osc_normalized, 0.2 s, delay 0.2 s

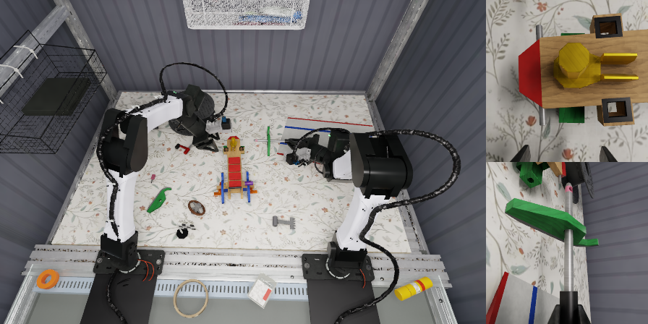R 404 -192 78, 63 73 -27, 42 -2 91, 13. L 413 78 50, 1 -51 -86, -100 1 -2, 54. Camera -189 -47 818, 56 3 -83, 3 -100 -1

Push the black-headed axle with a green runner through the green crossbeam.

[0.000, 0.000, 0.000, 0.000, 0.000, 0.000, 1.00, -0.002, 0.002, -0.003, 0.000, 0.000, 0.000, -0.19]
